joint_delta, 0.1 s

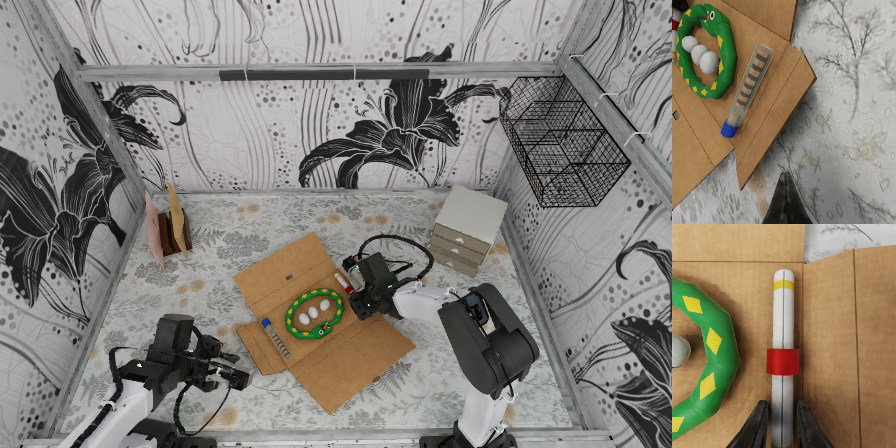R joints 29 104 54 -9 -3 -5, 353 -99 18, 42 30 -86, 58 -81 0, 22. L joints -11 51 17 -24 28 94, 191 194 51, 38 -52 -76, -79 24 -56, 0. Camera -117 -38 910, 63 0 -78, -1 -100 0

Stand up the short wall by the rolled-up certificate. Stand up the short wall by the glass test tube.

R498465532433499499499
